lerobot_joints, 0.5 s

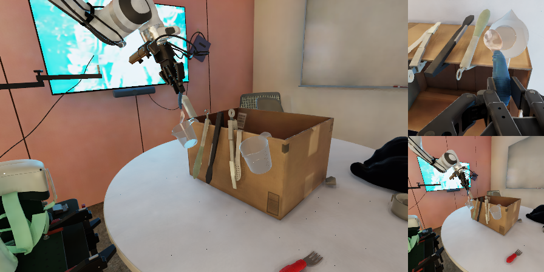R joints 16 0 6 -114 -19 128 21, 593 180 394, 31 -14 -94, -14 97 -19, 25. Camera 233 -560 460, 50 81 -29, 84 -54 -5
{"j1.pos": 15.8, "j2.pos": -0.3, "j3.pos": 5.7, "j4.pos": -114.2, "j5.pos": -18.5, "j6.pos": 127.9, "j7.pos": 20.8, "grip.pos": 28}

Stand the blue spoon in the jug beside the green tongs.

{"j1.pos": 15.7, "j2.pos": -1.0, "j3.pos": 5.7, "j4.pos": -115.1, "j5.pos": -16.3, "j6.pos": 132.4, "j7.pos": 33.5, "grip.pos": 0}
